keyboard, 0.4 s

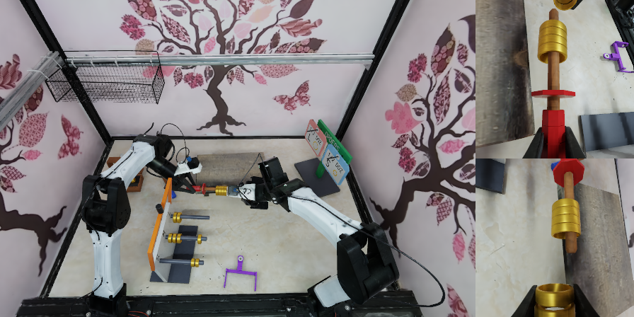R 27 741 455, -56 74 38, 3 -44 90, 36. L -164 756 491, 70 68 -22, -10 -20 -97, 20. Camera 889, 0 77 64, 100 0 0

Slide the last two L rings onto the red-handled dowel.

R> a10 f2 w5 e1 x6 L> x20
